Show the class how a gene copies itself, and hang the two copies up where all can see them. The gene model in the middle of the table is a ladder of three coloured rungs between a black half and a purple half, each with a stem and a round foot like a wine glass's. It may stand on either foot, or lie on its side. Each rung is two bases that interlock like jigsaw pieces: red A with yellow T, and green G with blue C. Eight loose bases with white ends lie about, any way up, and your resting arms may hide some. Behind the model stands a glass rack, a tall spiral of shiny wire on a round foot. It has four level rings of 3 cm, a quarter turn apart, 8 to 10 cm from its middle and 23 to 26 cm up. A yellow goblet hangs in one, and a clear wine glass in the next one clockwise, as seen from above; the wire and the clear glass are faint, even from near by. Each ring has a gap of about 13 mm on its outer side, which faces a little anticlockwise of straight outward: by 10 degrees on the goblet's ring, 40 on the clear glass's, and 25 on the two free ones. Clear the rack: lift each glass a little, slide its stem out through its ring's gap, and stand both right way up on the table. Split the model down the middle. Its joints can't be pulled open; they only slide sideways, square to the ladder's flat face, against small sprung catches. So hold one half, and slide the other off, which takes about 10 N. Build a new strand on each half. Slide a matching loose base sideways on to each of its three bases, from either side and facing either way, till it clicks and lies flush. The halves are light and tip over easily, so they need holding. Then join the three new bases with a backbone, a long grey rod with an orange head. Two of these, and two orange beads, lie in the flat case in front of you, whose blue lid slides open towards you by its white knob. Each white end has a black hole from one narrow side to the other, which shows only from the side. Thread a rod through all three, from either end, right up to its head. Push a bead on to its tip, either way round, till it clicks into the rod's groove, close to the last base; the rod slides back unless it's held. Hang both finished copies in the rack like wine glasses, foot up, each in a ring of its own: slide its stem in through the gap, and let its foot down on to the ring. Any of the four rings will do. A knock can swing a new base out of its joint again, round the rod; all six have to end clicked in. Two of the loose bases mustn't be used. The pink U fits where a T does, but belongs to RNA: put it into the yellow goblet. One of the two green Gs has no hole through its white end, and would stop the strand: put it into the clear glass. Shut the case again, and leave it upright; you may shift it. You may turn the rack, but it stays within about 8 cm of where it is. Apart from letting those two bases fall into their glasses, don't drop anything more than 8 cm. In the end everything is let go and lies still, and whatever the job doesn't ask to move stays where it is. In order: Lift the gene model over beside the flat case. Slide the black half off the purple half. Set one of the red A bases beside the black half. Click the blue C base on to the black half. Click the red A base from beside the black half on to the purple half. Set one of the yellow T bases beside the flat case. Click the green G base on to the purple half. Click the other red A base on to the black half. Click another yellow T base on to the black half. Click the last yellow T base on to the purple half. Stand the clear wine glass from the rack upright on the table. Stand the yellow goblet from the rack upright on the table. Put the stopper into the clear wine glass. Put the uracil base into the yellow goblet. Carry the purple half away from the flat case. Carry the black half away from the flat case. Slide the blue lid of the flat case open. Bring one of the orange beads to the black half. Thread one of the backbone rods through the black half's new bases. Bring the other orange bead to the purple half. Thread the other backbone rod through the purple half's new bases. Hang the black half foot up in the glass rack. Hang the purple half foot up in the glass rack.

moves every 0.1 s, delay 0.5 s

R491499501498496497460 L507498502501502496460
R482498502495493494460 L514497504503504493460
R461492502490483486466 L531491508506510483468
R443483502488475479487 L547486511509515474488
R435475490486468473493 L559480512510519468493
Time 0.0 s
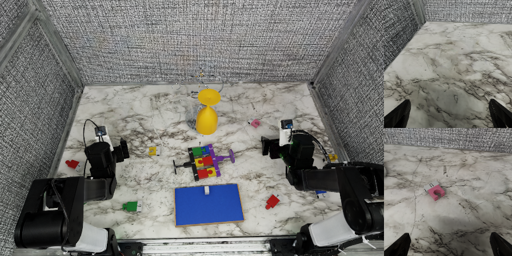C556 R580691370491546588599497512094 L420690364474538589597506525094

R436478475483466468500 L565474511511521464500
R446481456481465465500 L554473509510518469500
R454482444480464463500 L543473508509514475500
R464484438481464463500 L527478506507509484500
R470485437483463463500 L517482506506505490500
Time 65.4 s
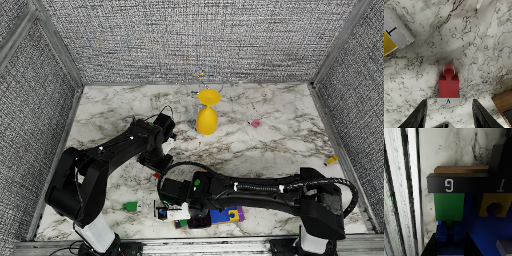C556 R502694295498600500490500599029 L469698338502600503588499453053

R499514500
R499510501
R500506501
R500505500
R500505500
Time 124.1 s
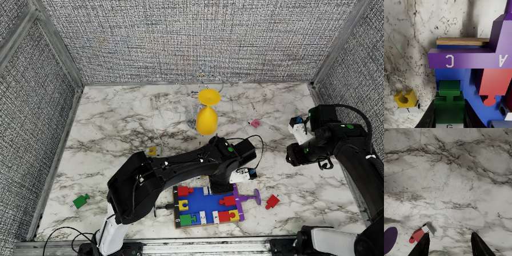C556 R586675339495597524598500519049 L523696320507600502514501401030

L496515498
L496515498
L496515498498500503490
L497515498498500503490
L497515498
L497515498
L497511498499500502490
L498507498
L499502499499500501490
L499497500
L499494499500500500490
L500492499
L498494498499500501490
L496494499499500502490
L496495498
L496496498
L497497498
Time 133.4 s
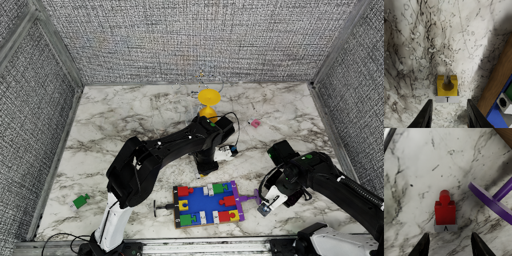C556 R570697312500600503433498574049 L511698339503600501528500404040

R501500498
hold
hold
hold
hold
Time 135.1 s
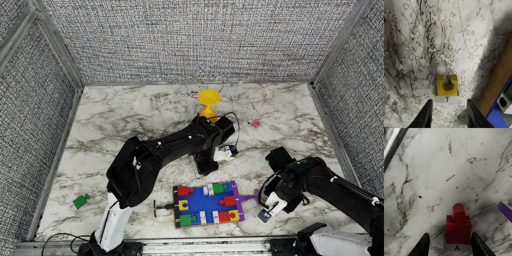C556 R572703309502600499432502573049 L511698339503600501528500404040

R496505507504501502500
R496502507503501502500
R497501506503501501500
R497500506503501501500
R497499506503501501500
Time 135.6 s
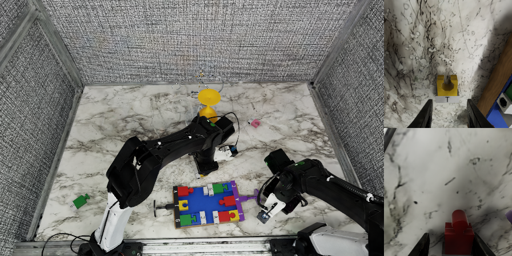C556 R571707309502600499432502573049 L511698339503600501528500404040

R497499506
R497499505
R498500504
R498500502
R499500501
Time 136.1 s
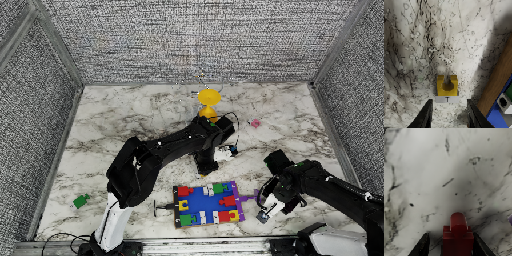C556 R571707309501600500432501573049 L511698339503600501528500404040

hold
hold
hold
R501500500500500500460
R501500500500499500460
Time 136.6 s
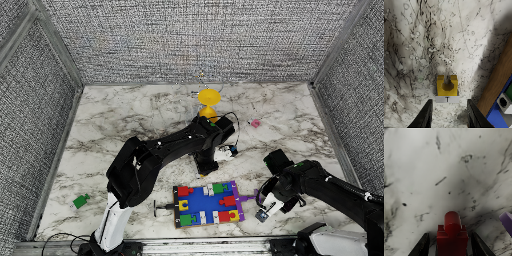C556 R570707311501600502432499573049 L511698339503600501528500404040

R501500500500499500468
R501500500500499500471
R501500500500500500471
R500500500500500500471
R500495500 L491499501
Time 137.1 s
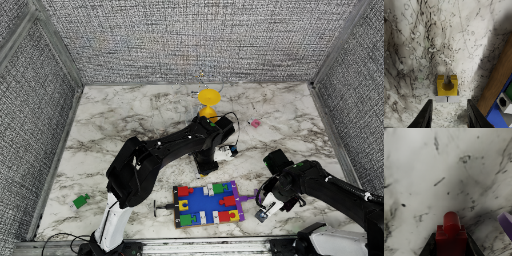C556 R570707311500600502432499574031 L511698339503600501528500404040

R500489499 L482498501
R500473499500501500490 L460497500
R500457499500503500490 L444495503
R494442502500508501490 L431497504
R491436499498512500490 L430498507
R474447501495517500490 L432502506502503499500
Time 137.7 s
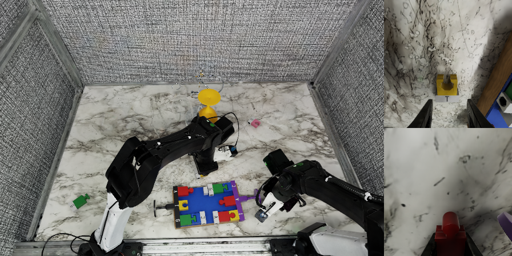C556 R570707310501600502432499574029 L509698338503600500528500404040

R458459505494520500490 L435505505501504499500
R442475507493524499490 L450506503501505499500
R433484510495527500490 L464505502501505499500
R427488506497528501490 L484504502501506500500
R424491503498529502490 L496503501500505500500
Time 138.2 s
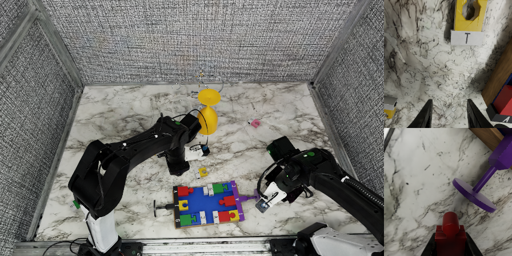C556 R566686315497600507437493578029 L481696338503600500533499405040

R423496495498528502490 L501503502500504500500
R422499489498528502490 L500503501
R424504481498527502490 L500503501
R425506476498526502490 L500503500
R438513476498523502490 L500503499
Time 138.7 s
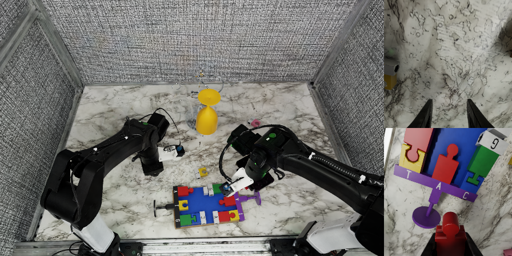C556 R541680318499600502452498588029 L466697338503600501531500405040

R450519479498521502490 L500503499
R470523488499516502490 L500503500
R480525496500511503490 L500503499
R486518501500507504490 L500502499
R490515501500505503490 L500502499
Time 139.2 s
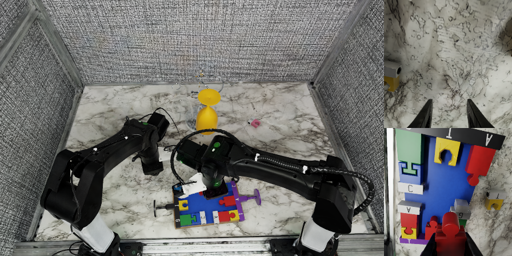C556 R507683310499600501476499597029 L466697338504600502529501404040

R491510500500503503490 L499503499
R492507500500502502490 L500502500
R493505499
R493504499
R494504499
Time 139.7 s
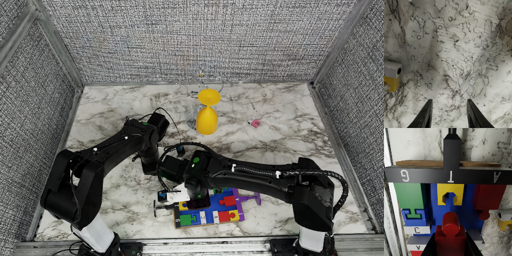C556 R502691307500600501488499599029 L466697338504600502529501404040

R494504499
R495503499
R496501499
R497499499
R498499500
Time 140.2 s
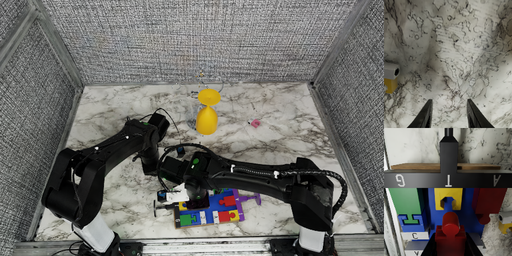C556 R501692308499600501489499599029 L466698338503600501529500404040

R498499500
R499499500
hold
hold
hold
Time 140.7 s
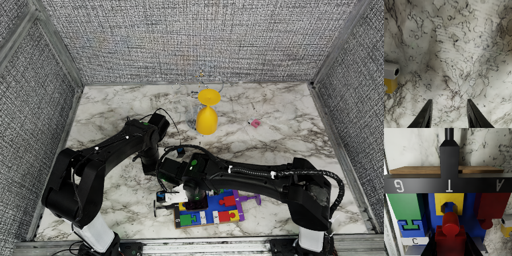C556 R501693307499600501490499599029 L466698338503600501529500404040

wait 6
R498500500
R498501499
R498503499
R499505499
R500505500
R501505500
R501504500
R502504500
R502504499
R502504499
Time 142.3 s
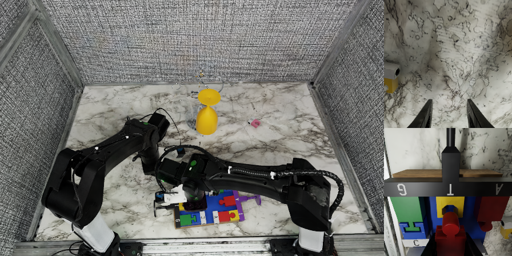C556 R499693307498600501490499599029 L466698338503600501529500404040

R502504499
R502503499
R502502499
R503502499
R503502499
R502502499
hold
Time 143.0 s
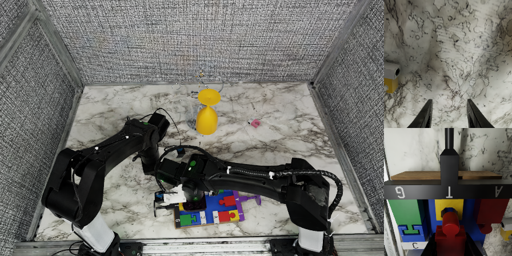C556 R499693307498600501490499599029 L466698338503600501529500404040

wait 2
R501502500
R501504500
R500506500
R499507501
R499510501
R500512501
R499510501
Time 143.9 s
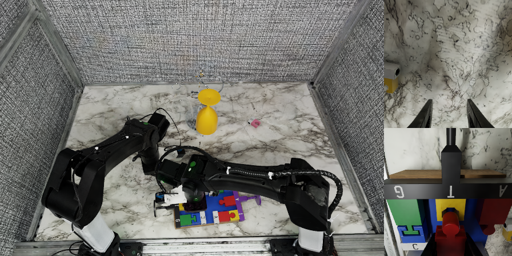C556 R500694307499600501490499599029 L466698338503600501529500404040

R499509501
R499509501
R500510500
R500506501
R500503501
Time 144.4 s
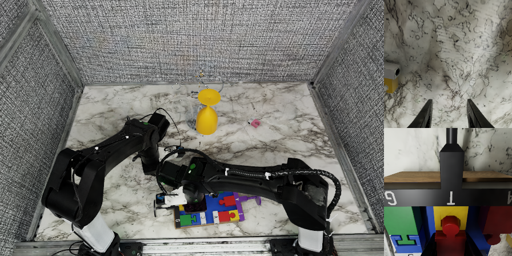C556 R500698307498600501490499599029 L466698338503600501529500404040

R500503500
R500503500
R501503500
R501503500
R500503500
R500503500
R500503501
R500503500
R500503500
R500503500
R500503500500500499514 L500500500500500500513
R500503500500500499511 L500500499500500500513
R500503500500500499510 L499500500500500500508
R501499500
hold
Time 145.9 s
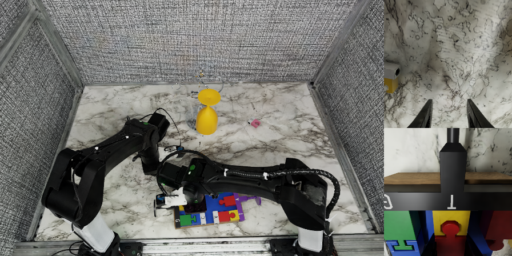C556 R500699307498600501490499599029 L466698338503600501529500404040

hold
R501498500 L500497507500502500500
R501496500 L499495514500504500500
R501490500 L496489533500510500500
R502484500 L491487547499514501500
R501476500 L486489552499517501500
R501469501 L483493549498520501500
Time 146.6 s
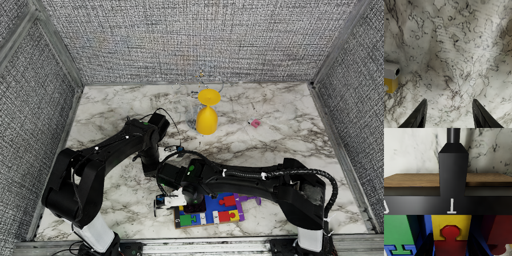C556 R499700307499600501490499599040 L466698338503600501528500404053

R500464501 L485506530496517502500
R501462501 L489517517496514502500
R509461508501504502500 L494522502495510502500
R516460516501508502500 L497520498497506501500
R531461532502516504500 L499514499498504500500
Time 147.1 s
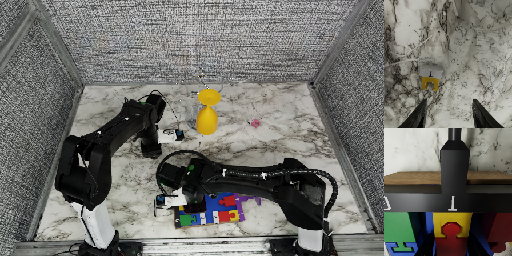C556 R499698307499600500490500599040 L463692359505600505516504401053

R542459546503523506500 L499511498
R554460552504529508500 L500509498
R561465549503531507500 L499509498
R565470542503531507500 L499509497
R565472538504532507500 L499509497
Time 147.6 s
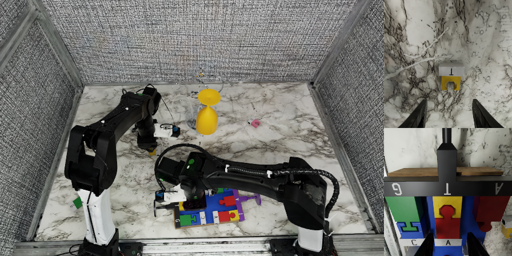C556 R502692310501600500495500600040 L461696363504600501505501400053

R568474531505532508500 L499508497
R568474528506533508500 L500505498
R570475522507534508500 L500502499
R571476518508535508500
R572479510509536508500
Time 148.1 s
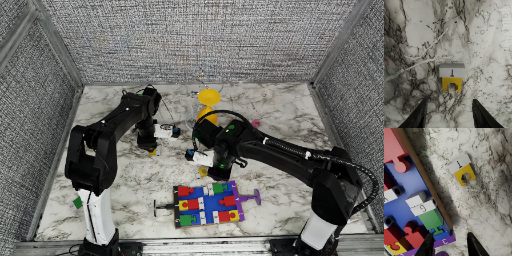C556 R527684332496600503538498593040 L461697363504600501503501400053

R573480505509536507500
R570482498510536506500
R568483495510536505500
R552485493510528504500
R538485494509521503500
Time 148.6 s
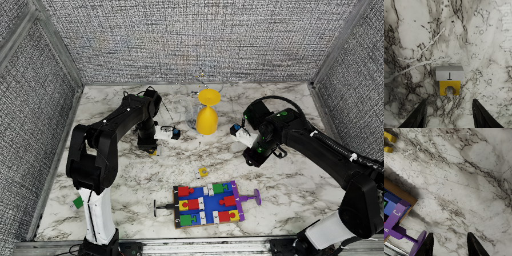C556 R555681341494599509573498568040 L461698363504600500503500400053

R518486498508511502500
R507487501506505502500
R501487503506502501500
R501487503506501501500
R500487502506501501500
